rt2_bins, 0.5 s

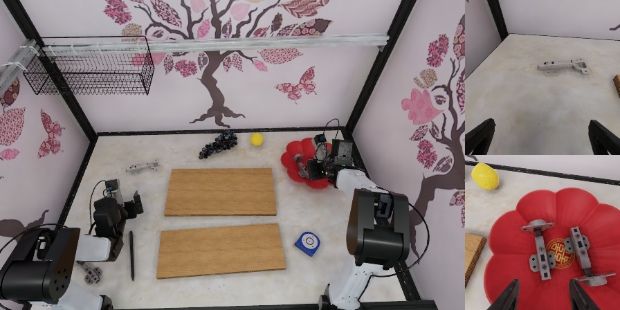R 474 -348 104, 70 12 -70, 18 -98 1, 50. L 379 331 82, 91 18 -37, 17 -98 -5, 94. Camera -115 -47 891, 63 -1 -77, -2 -100 -1

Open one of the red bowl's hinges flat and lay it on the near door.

0 140 124 124 129 155 146 136 128 128 128 128 128 128 0
